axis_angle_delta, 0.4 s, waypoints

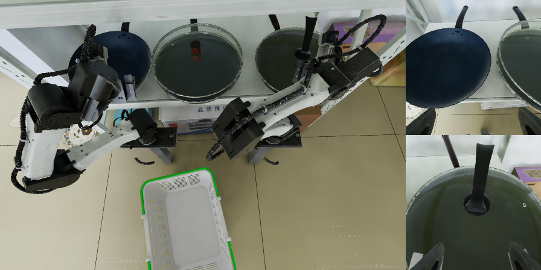R 185 -327 545, 83 -8 -55, -7 -100 4, 77. L 106 276 596, 82 3 -57, 2 -100 -2, 94. Camera -249 -4 1082, 35 4 -94, 1 -100 -4

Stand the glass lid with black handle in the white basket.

right position: 1.8 0.6 1.0; rotation: 0.01 -0.25 -0.97 8.5; gripper: 6.6
